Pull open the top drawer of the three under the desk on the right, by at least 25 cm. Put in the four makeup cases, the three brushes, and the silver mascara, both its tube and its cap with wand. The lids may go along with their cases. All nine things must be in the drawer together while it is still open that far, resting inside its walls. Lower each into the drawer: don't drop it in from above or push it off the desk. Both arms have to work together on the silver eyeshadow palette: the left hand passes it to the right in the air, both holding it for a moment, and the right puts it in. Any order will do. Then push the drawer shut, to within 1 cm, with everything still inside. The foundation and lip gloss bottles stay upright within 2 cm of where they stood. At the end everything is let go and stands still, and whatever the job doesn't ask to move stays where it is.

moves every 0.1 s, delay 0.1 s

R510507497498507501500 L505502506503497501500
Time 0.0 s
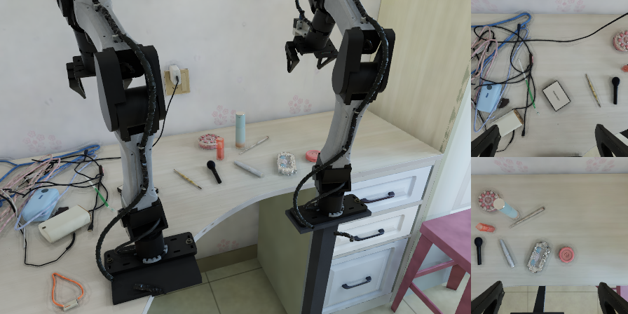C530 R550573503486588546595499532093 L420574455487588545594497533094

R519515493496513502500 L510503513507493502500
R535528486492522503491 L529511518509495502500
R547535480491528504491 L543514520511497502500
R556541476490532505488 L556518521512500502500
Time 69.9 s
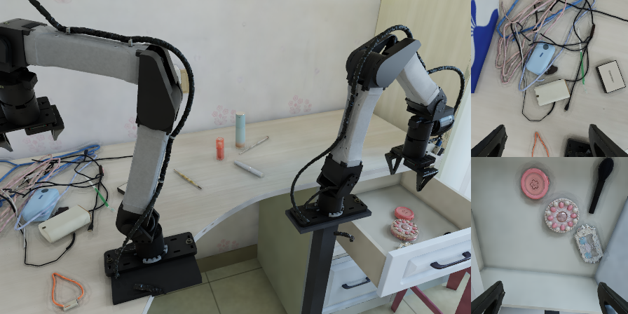C530 R622644465503600501547500412093 L394586412474587541583499555081

R417477515502480498500
R420479516503482497500
R424479519506483495500
R426480521507483495500
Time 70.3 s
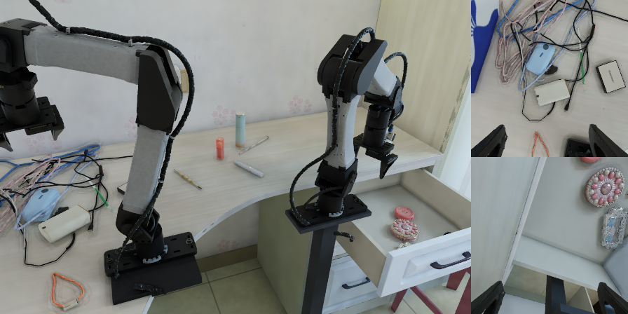C530 R593639470502600501571500429093 L394586412474587541583499555081

R425481521508483496500
R426482521508483496500
R425482517508482497500
R424482514509482498500
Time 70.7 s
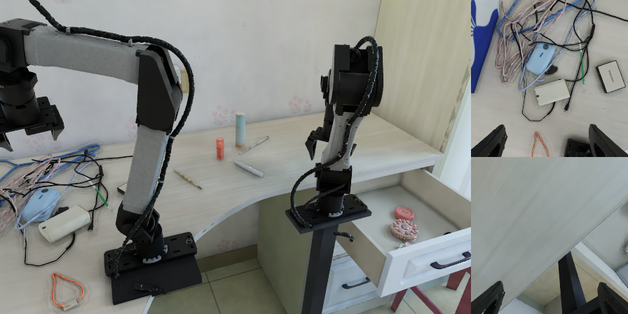C530 R566637477502600505589501455093 L394586412474587541583499555081

R423480511510482499500
R422478511511481500500
R420476508512481501500
R418476505512480503500
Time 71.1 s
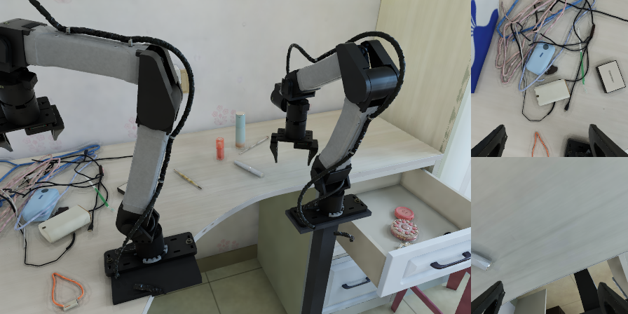C530 R539636475502600506599499487093 L394586412474587541583499555081

R417476500511479504500
R416475496511478505500
R415475492510478506500
R415474490509477507500
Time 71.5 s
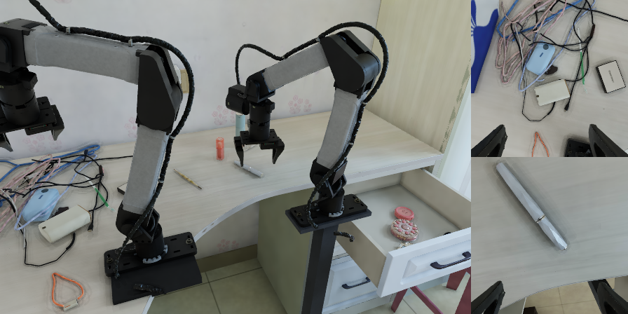C530 R513634471500600508598498518093 L394586412474587541583499555081

R415474488508476507500
R415474487508475507500
R417474485507474507500
R419473483506473506500
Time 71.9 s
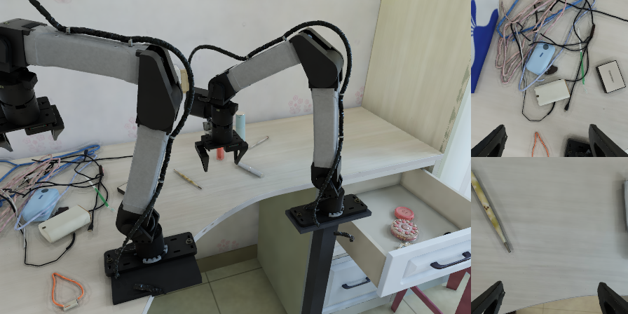C530 R486633464495599509589500545093 L394586412474587541583499555081

R421473483505473505500
R421473481504473505500
R421477483504476506500
R422480485503479506500
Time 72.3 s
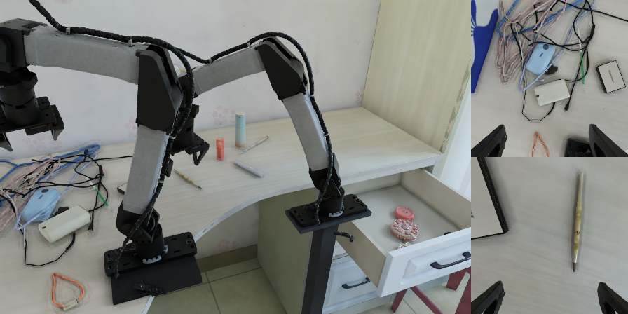C530 R459632458490599510574501568093 L394586412474587541583499555081

R430486491502485506500
R438490496502490506500
R457489498502494506500
R468486499502496506500
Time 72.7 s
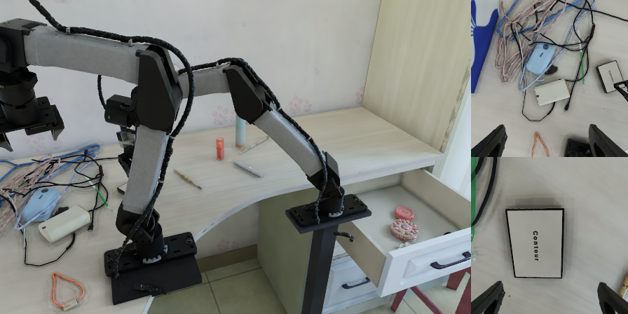C530 R436636457485598509563502578093 L394586412474587541583499555081

R483479497501497505500
R489474497501498506500
R494473496501499505500
R495473496501499506500
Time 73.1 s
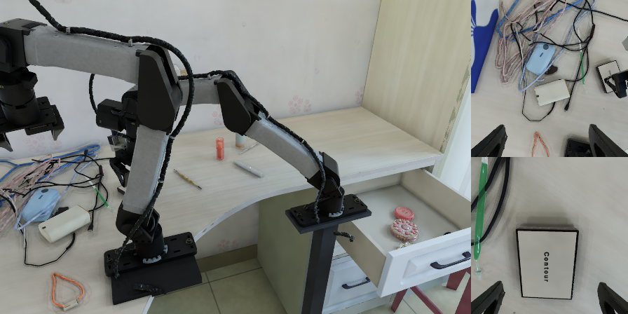C530 R431638457485598509561502579093 L394586412474587541583499555081

R494473496502499506500
R493474497502499506500
R493474497502499506500
R493475499502500506500
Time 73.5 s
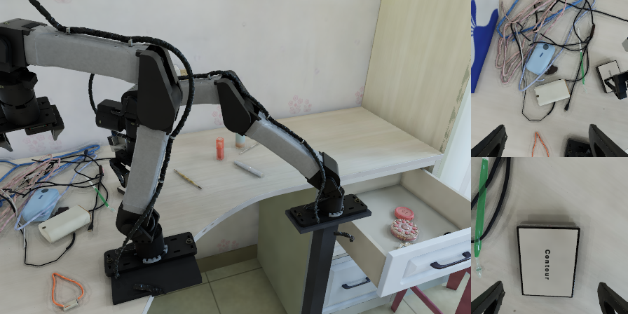C530 R431638456485599508561502579093 L394586412474587541583499555081

R495478501501500505500
R498483502501501504500
R499490502
R500497502
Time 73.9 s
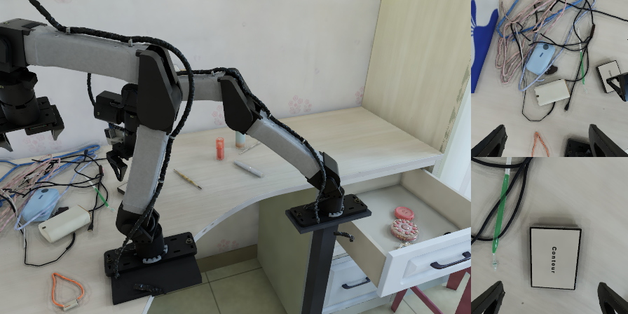C530 R429632456480598509560505580093 L394586412474587541583499555081

R501504502
R502508501
R502508501
R502508501
R502507501
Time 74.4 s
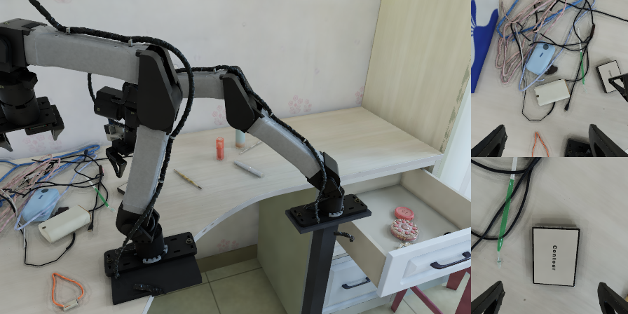C530 R429630456479597510560505580093 L394586412474587541583499555081

R501506500
R500504500
R501505500
R501504500
R500516500499501497500
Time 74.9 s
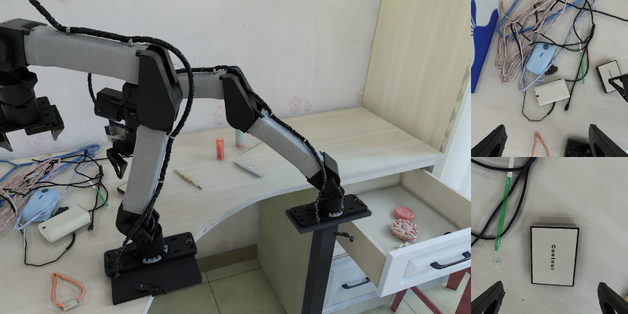C530 R430631456480598510560504580093 L394586412474587541583499555081

R498526501499501495500
R498536501499501494500
R499540500499501493500
R501534500499501494500
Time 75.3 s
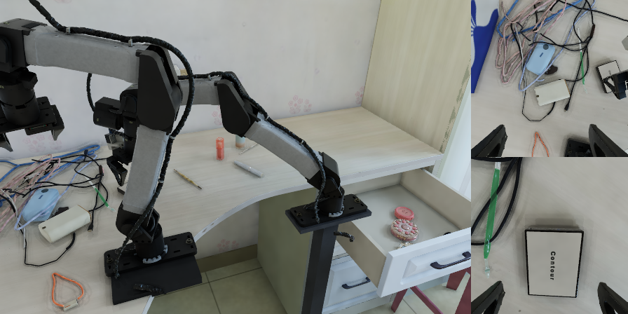C530 R430638456485598509561502579093 L394586412474587541583499555081

R500528500499501496500
R498522501
R497519500500500499500
R498516500
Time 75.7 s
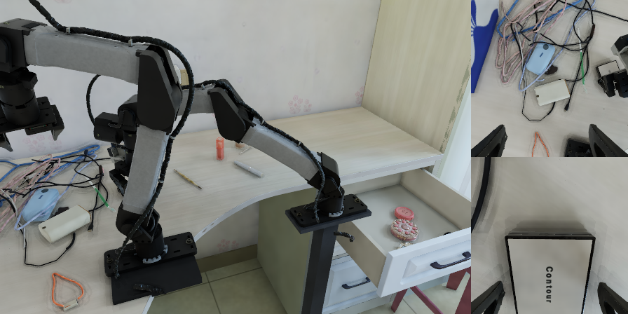C530 R430647456489599508562500579093 L394586412474587541583499555081

R500513500
R500509500
R500507500
R500507500
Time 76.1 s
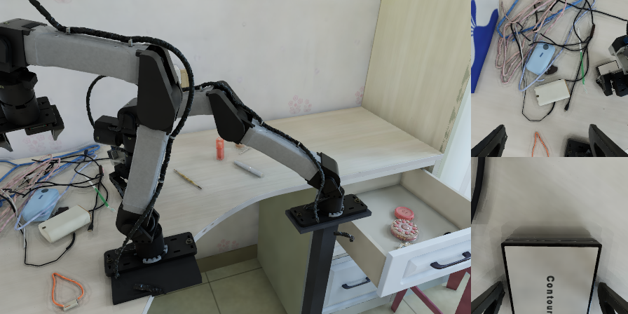C530 R430649456490599509562500579093 L394586412474587541583499555081

R500507500
R501506500
R501506500
R501506500
R501506500
R501506500
R501505500
R501505499
R501505499
R501505499
R501505499
R501505499
R501505499499500499466
R501505499499500499466
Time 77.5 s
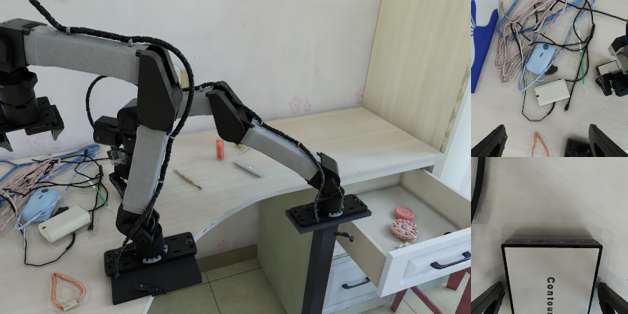C530 R430649456490599509562499579085 L394586412474587541583499555081

R502505498499500499481
R502505498499500499488
R502505498499500498488
R503505498499500498488
R507491497
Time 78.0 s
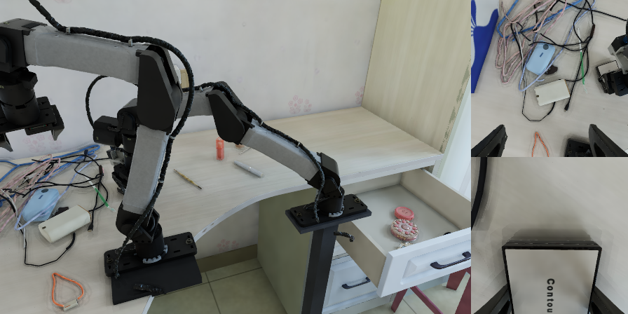C530 R429649456489599509562499579071 L394586412474587541583499555081

R512477497499501499490
R522457497499505502490
R532438498499508504490
R553432503500515505490
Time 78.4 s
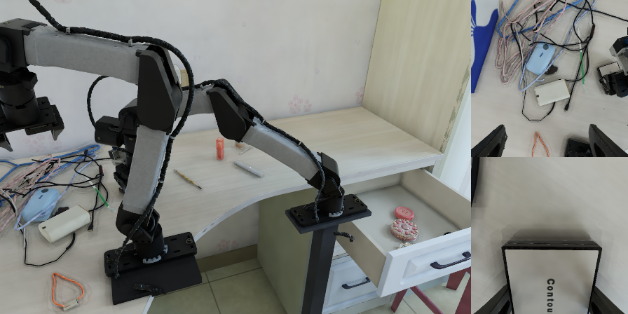C530 R433648456492599509563498578071 L394586412474587541583499555081

R560428511501520509490
R568435520503526511490
R566445528504529513490
R567459529505530512490
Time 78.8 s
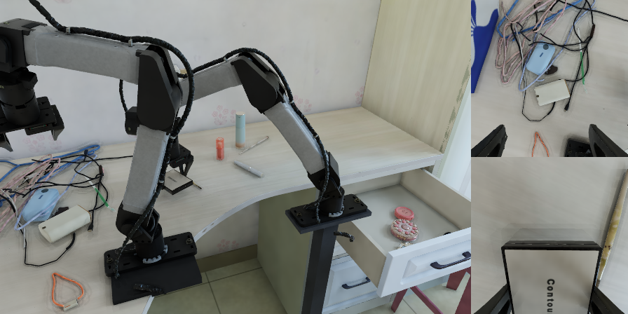C530 R459640457501600507576495565071 L394586412474587541583499555081

R568467528505530510490
R568469528506529510490
R568470528507528509490
R569471529508528509490
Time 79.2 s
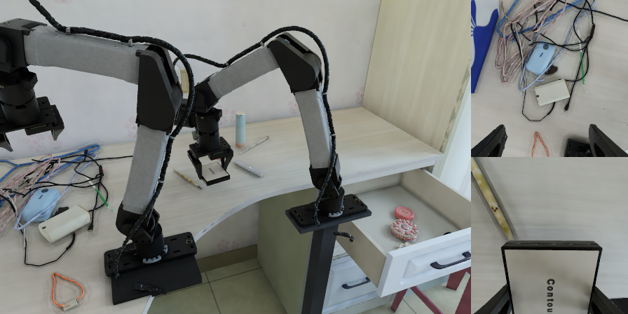C530 R487638463504600506592494538071 L394586412474587541583499555081

R570474528508527508490
R571476528508526507490
R572478528508525506490
R572480528508524505490
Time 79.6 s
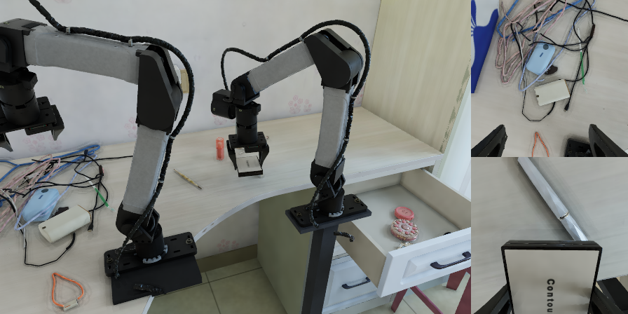C530 R512636471505600506600495508071 L394586412474587541583499555081

R574482528508523504490
R575483525508522503490
R577484523508522502490
R578486515508521501490
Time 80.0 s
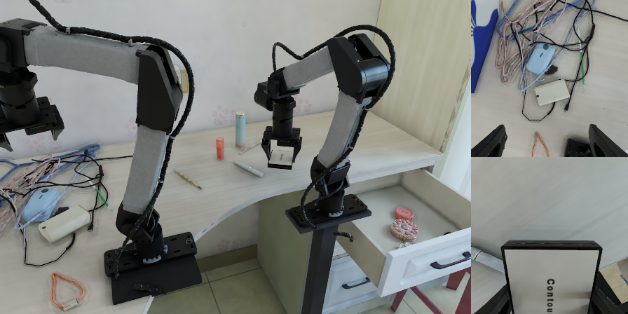C530 R538636479505600506596497474071 L394586412474587541583499555081

R579487510508521500490
R578489501508521500490
R577490496509521499490
R576491488509520498490
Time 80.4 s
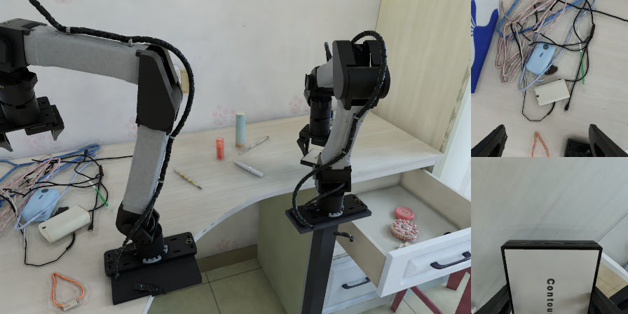C530 R566637480507600504582496443071 L394586412474587541583499555081

R576491483510520497490
R580492481513520493490
R585492482514521490490
R585505483514520486490
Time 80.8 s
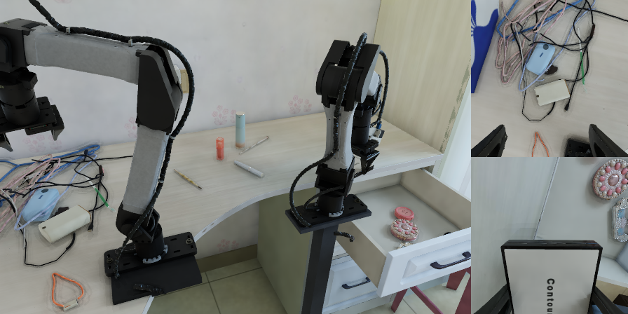C530 R591639471508600504558498418071 L394586412474587541583499555081

R585516485513519484490
R567537491510512485490
R554548498509507485490
R534556505507501488490
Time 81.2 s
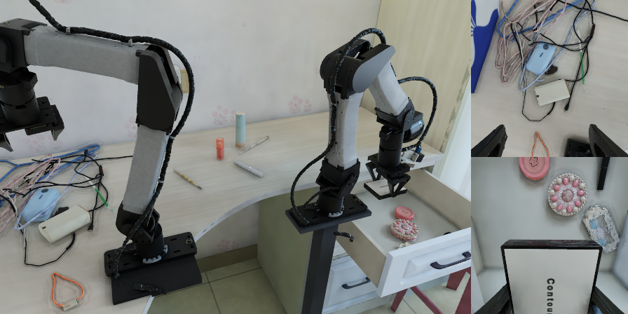C530 R610653460512599504534499406071 L394586412474587541583499555081

R523558509506499490490
R521547511506498490490
R522539512506498490490
R527524515507498488490
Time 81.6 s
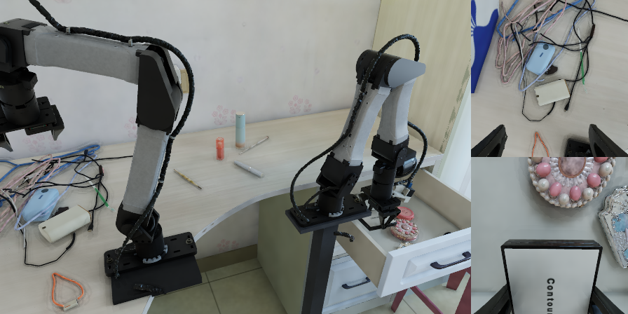C530 R606678456505600500534498406071 L394586412474587541583499555081

R528516516507498488490
R525509514506499490490
R520507511505499493490
R519500510504499493490
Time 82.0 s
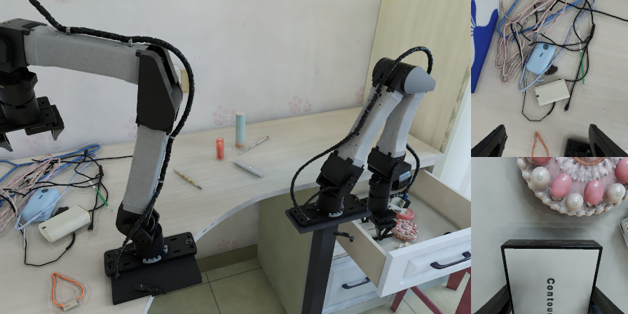C530 R606687456506600501534499406071 L394586412474587541583499555081

R520494511504499493490
R522490512504498492490
R521489511504498493490
R520489510504499493490
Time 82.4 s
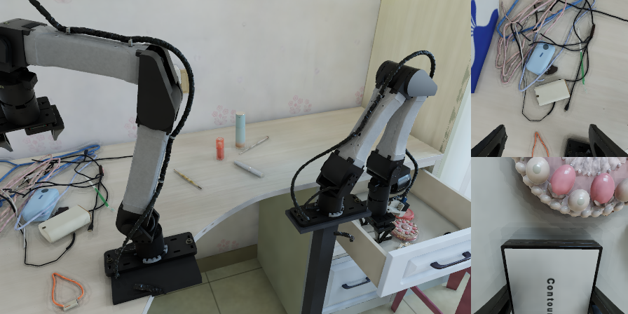C530 R606689456507600501534499406071 L394586412474587541583499555081

R519489510504499494490
R519490510503499494490
R516491509503499495490
R509494505502499497490
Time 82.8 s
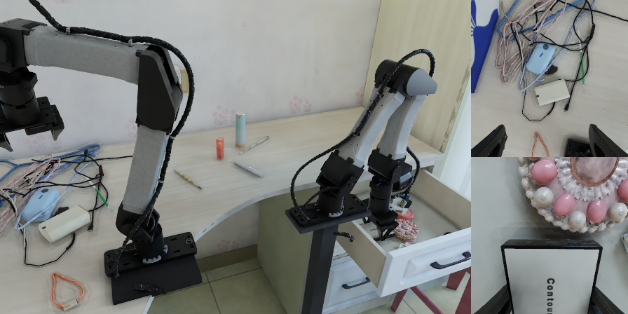C530 R609688458511599503535500406071 L394586412474587541583499555081

R501498501
hold
R498500499
R498500499
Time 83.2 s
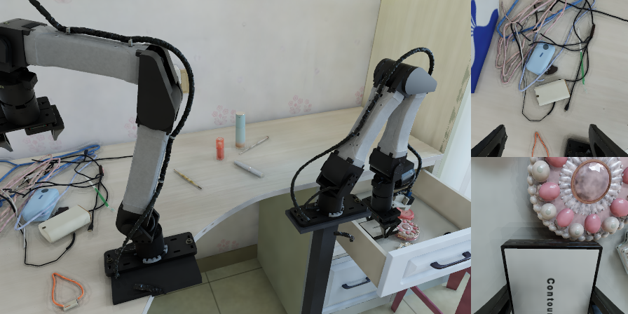C530 R611687459512599505535500407071 L394586412474587541583499555081

R498500499
R498500499
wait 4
R498504499
R496507498
R497510499
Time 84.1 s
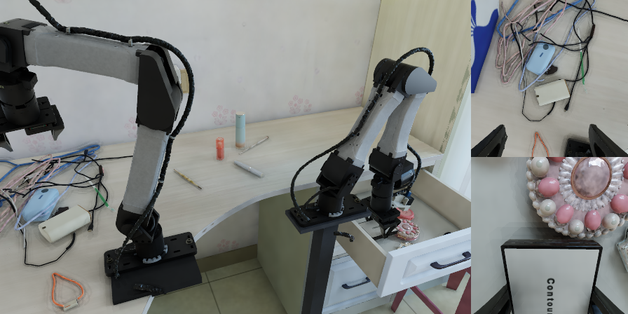C530 R610687459512599505536500407071 L394586412474587541583499555081

R497513499
R498511499499501501515
R499508500500501500515
R500505501500500500512
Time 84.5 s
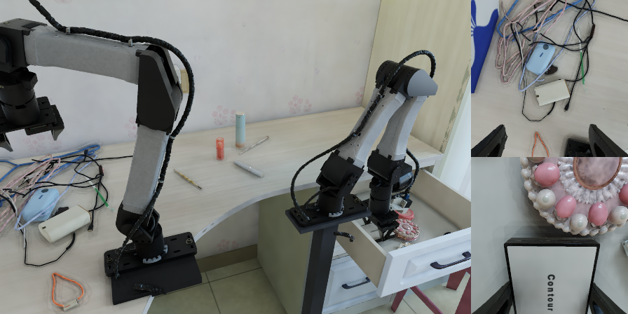C530 R609689458512599504536500407079 L394586412474587541583499555081

R499505500
R497505499
R497506499
R482494491495501508500
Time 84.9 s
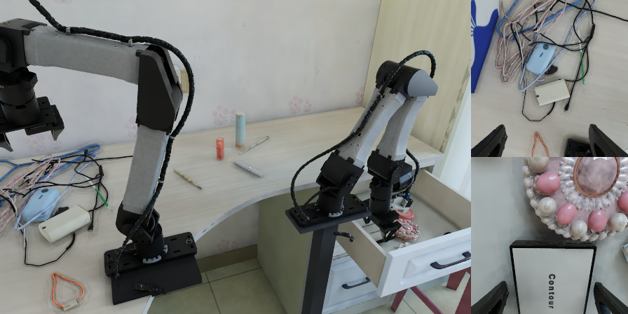C530 R610689459513599505536500407085 L394586412474587541583499555081

R468481483492501514500
R470457483492500514500
R475440485493501511500
R481427489495501508500
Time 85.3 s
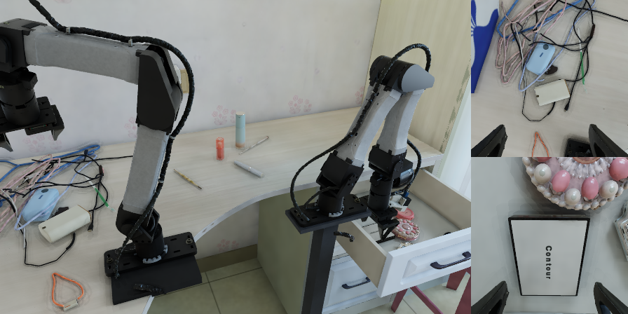C530 R606682457506600501535499406085 L394586412474587541583499555081

R482423490495502508500
R484421496497505506500
R483421501498506504500
R471431515499504503494
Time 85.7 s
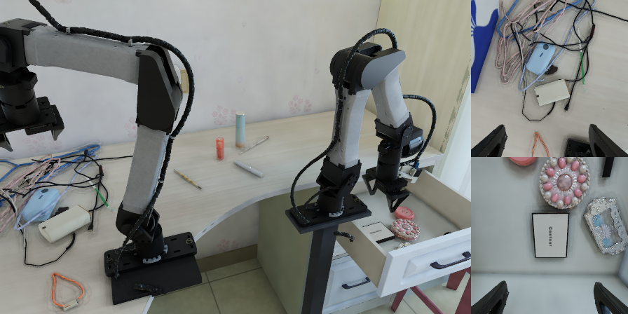C530 R608656458510599503534500406085 L394586412474587541583499555081

R462439527500502502494
R448458537500498504489
R443470540500497504492
R439480541499496504488
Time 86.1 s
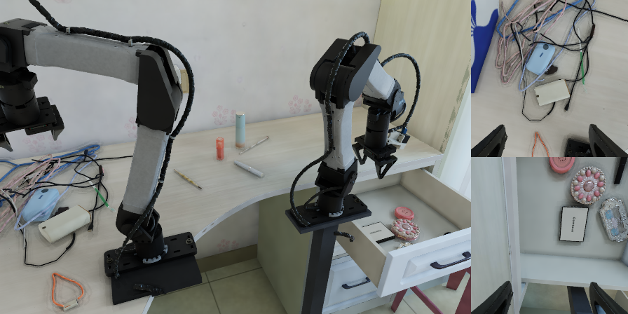C530 R597638471510599508541503409075 L394586412474587541583499555081

R440483543500496503492
R442484545500496502489
R443485546500495502493
R443485546500495502489
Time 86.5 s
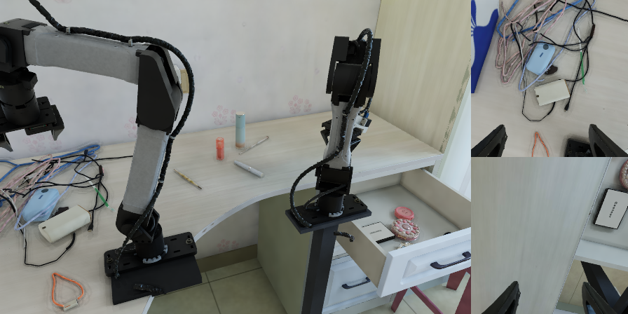C530 R576634487504599509555505416061 L394586412474587541583499555081

R444485546500494502492
R443485546500494502488
R443485545500493502492
R442486546500493502489
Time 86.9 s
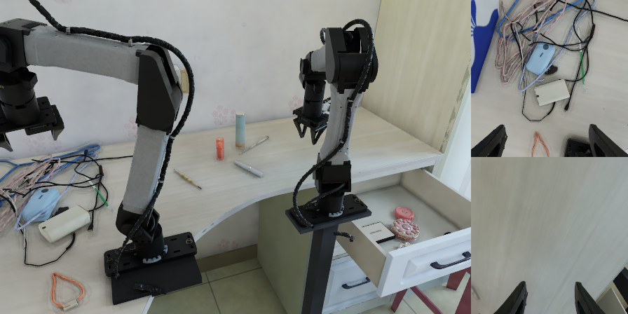C530 R556630503501600510565507424046 L394586412474587541583499555081

R442486548500492502493
R446492551501493502491
R449497553501493502494
R462506546500496501495
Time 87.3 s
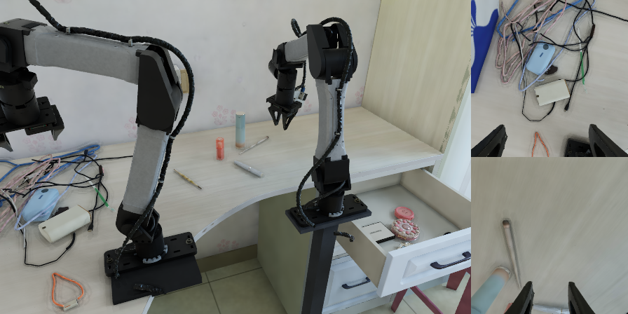C530 R536627522497599512573511433034 L394586412474587541583499555081

R471511541500497500500
R483511527
R490509518
R495503508
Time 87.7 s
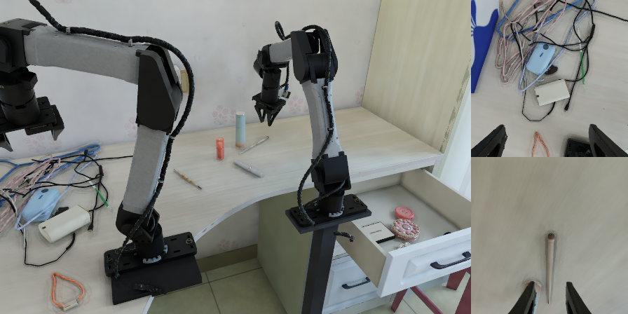C530 R527632536495599513576512436031 L394586412474587541583499555081

R497499503
R498497500
R498497500
R498497500
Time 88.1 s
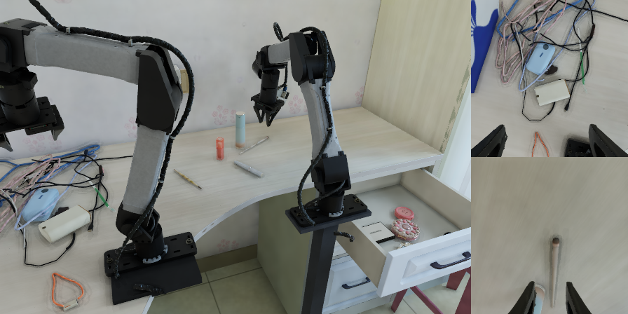C530 R526633537495599512576512436031 L394586412474587541583499555081

R498497500
R499498500
hold
hold
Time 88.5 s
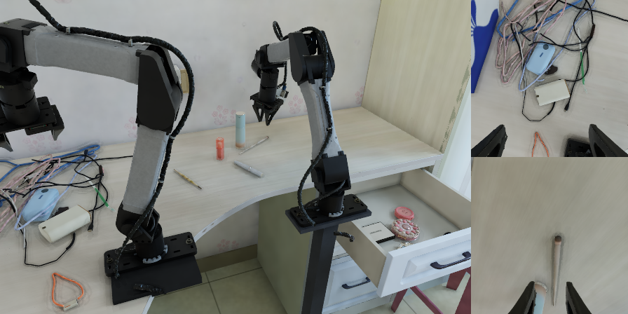C530 R525632537495599512576512436031 L394586412474587541583499555081

hold
hold
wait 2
R501512500497500499500
R500523500495501498500
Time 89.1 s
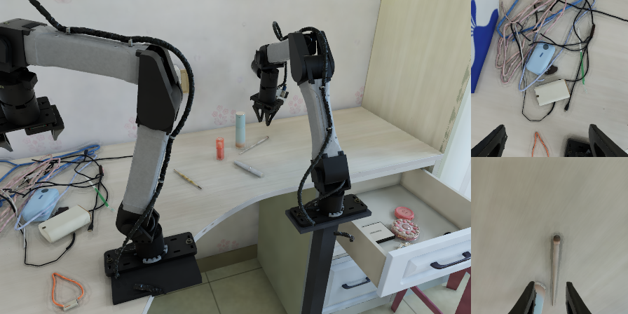C530 R525632537495599512575511435031 L394586412474587541583499555081

R500533499493501498500
R500537497492501497500
R500531499494501498500
R499526500496500499500
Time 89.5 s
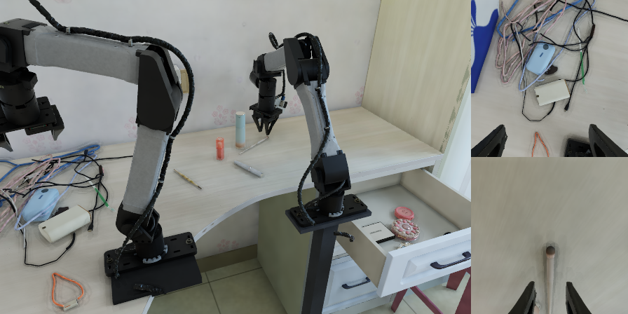C530 R526642536499600503575503434031 L394586412474587541583499555081

R499520501497500499500
R499517502
R499511502
R500507501
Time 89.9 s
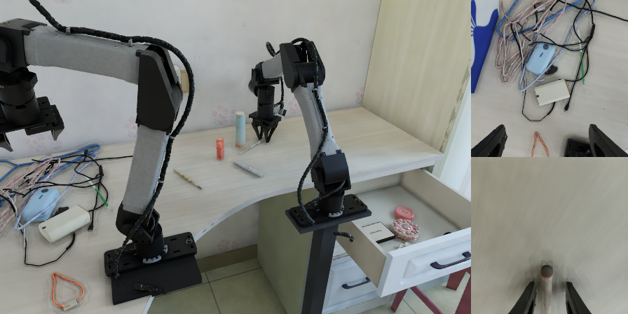C530 R526649536500600499575499434031 L394586412474587541583499555081

R500507501
R500507501
R500507501
R500507501
R500507501
R500507500
R500506499
R500506499
R501506499
R500507499
R500507499
R500506499499500500475
R500507499499500500475
R500507498498500500489
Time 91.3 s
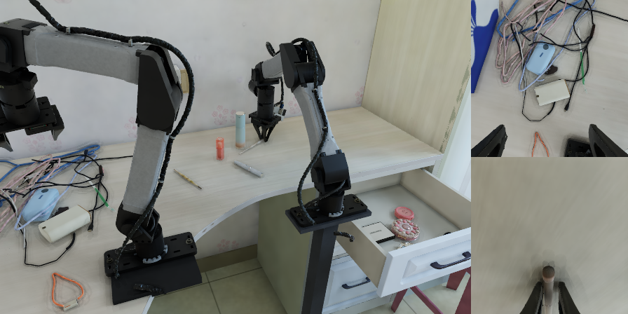C530 R526649536500600499575500434013 L394586412474587541583499555081

R500506498
R500506498
R500506498
R508500494499498501500
R516494491500497501500
R535488476499496502500
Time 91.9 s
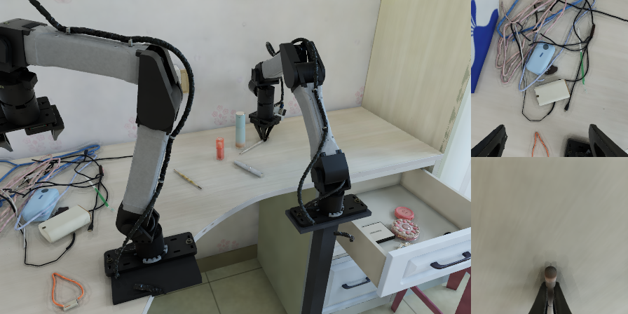C530 R526649536500600500575500434007 L394586412474587541583499555081

R552482462497497501500
R569475449495498500500
R570468447496498501500
R566462452500497502500
